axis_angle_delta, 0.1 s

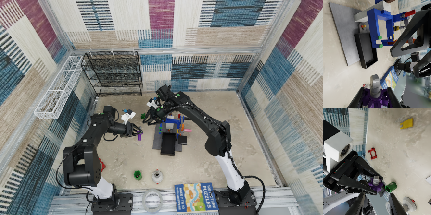R 341 127 210, -20 77 -61, 14 -59 -80, 35. L 300 169 177, 7 -84 -54, -25 -54 81, 31. Camera -112 48 915, 62 0 -79, -3 -100 -2

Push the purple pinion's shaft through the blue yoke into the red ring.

right position: -1.5 -0.2 3.1; rotation: -0.50 -0.82 -0.28 5.2; gripper: 3.6
left gripper: 0.0
